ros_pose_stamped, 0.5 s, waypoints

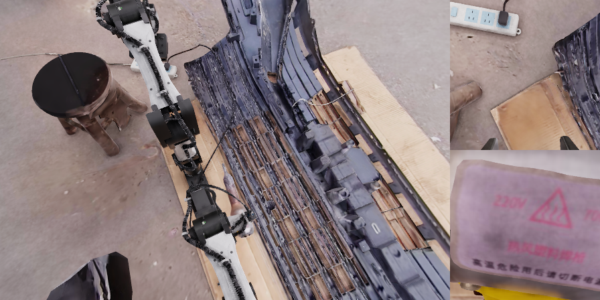R 15 -35 107, 12 -2 -99, 6 -100 3, 43. L 23 509 316, 19 41 -89, 92 -40 1, 43. Camera 7 -81 888, 15 35 -92, 92 -38 0
right_pose: {position: {x: 0.0152, y: -0.0354, z: 0.1074}, orientation: {x: 0.998, y: 0.033, z: 0.058, w: 0.014}}
right_gripper: {position: 0.0430}
left_pose: {position: {x: 0.0227, y: 0.5089, z: 0.3162}, orientation: {x: -0.812, y: -0.535, z: -0.197, w: 0.121}}
left_gripper: {position: 0.0431}

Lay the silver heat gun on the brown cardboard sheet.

right_pose: {position: {x: 0.0003, y: -0.0315, z: 0.0713}, orientation: {x: 0.997, y: 0.019, z: 0.076, w: 0.001}}
right_gripper: {position: 0.0004}
left_pose: {position: {x: 0.0896, y: 0.4789, z: 0.3123}, orientation: {x: -0.849, y: -0.476, z: -0.196, w: 0.118}}
left_gripper: {position: 0.0438}
